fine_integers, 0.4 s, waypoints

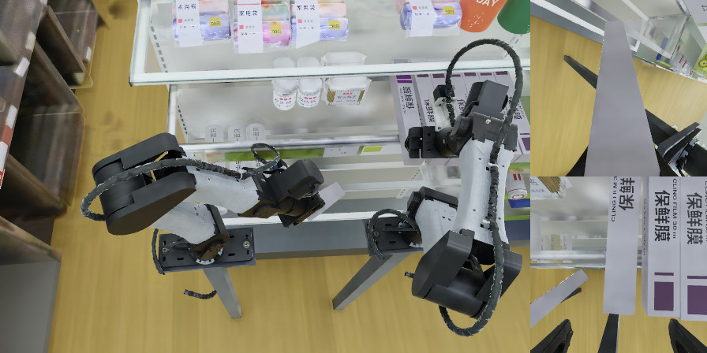R 171 -272 371, 48 1 -88, -3 -100 -3, 87. L 80 -18 270, 16 -57 -81, 30 -75 59, 39. Camera -256 122 1132, 44 -4 -90, -8 -100 0
17081,-27191,37146,-30240,498,-7801,8676,8015,-1847,27003,24693,4503,826,3939

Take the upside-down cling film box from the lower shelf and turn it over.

17083,-27196,37161,-30240,500,-7807,8658,7887,10,29449,23558,6718,-3901,0
